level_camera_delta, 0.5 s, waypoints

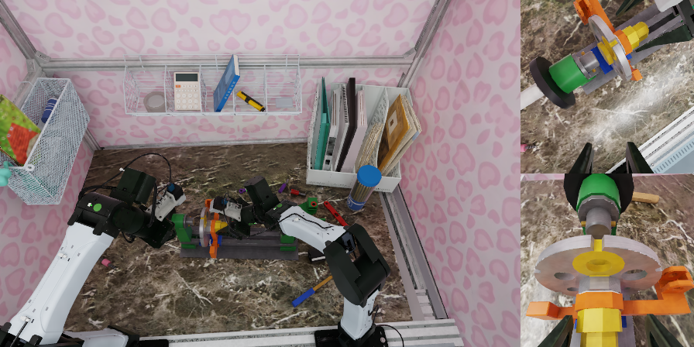R -120 847 408, -84 55 4, 5 0 100, 63. L -235 729 325, 26 94 23, 82 -9 -56, 28. Camera 979, 0 82 57, 100 0 0

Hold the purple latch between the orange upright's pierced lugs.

R528448495494519486501 L537447466495512476501
